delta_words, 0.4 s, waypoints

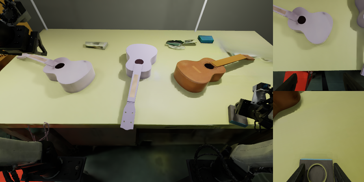R 495 504 331, 26 69 68, 93 1 -36, 49. L -344 242 370, 0 87 50, 100 0 -1, 80. Camera 553, 0 76 65, 100 0 0

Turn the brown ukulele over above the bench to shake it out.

R right 55 up 95 away 67 tipaway 12 cw 4 tipleft 2 open 23 L right 0 tipaway 0 open 1
